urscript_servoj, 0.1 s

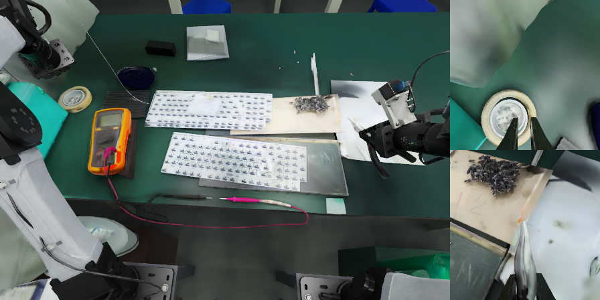R joints -26 91 50 -22 -29 -42, 350 -310 77, 57 26 -78, 40 -91 -1, 21. L joints 27 135 119 -39 -8 -10, 522 523 110, 46 39 -80, 64 -77 -1, 14. Camera 56 3 530, 46 6 -89, 6 -100 -4
servoj([-0.4489, 1.5901, 0.8742, -0.3844, -0.5087, -0.7403]) # right
rq_move(197) # right
servoj([0.4738, 2.3475, 2.0768, -0.6740, -0.1354, -0.1725]) # left
rq_move(216) # left

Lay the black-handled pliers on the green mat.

servoj([-0.3324, 1.5833, 0.9939, -0.3762, -0.4355, -0.5477]) # right
rq_move(255) # right
rq_move(218) # left
